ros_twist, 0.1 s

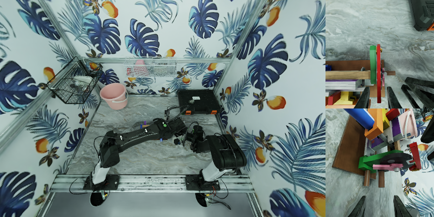R 320 -157 70, 54 78 -32, 51 0 86, 41. L 320 -86 150, 67 2 -75, 1 -100 -1, 26. Camera -56 -61 808, 63 0 -78, 0 -100 0

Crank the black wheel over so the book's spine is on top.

right_twist: {linear: {x: 0.015, y: 0.025, z: -0.009}, angular: {x: 0.00, y: 0.00, z: 0.00}}
right_gripper: {position: 0.041}
left_twist: {linear: {x: 0.000, y: -0.002, z: -0.003}, angular: {x: 0.00, y: 0.00, z: 0.00}}
left_gripper: {position: 0.026}
